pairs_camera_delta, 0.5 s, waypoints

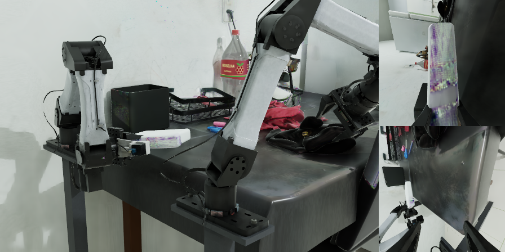R 328 2 1060, -37 52 77, 48 82 -32, 65. L -136 46 1283, 75 -13 64, 6 99 13, 28. Camera 401, 0 -97 -24

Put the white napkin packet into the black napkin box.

R: position x=+0 y=+0 z=+0 rotation rx=+0.1 ry=-0.1 rz=+0.0 | L: position x=-6 y=-104 z=+0 rotation rx=-20.7 ry=-18.3 rz=+4.1 grip=-28
